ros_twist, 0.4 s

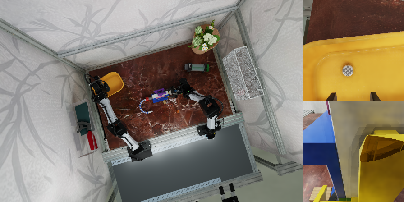R 369 -29 52, 0 97 -25, 100 0 0, 41. L 575 448 79, 48 8 -87, 15 -99 -1, 38. Camera 285 116 1378, 5 -1 -100, -27 -96 0

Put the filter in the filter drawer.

right_twist: {linear: {x: 0.000, y: 0.000, z: 0.000}, angular: {x: -0.01, y: 0.00, z: 0.00}}
right_gripper: {position: 0.030}
left_twist: {linear: {x: 0.008, y: 0.010, z: -0.015}, angular: {x: 0.00, y: 0.01, z: 0.07}}
left_gripper: {position: 0.038}
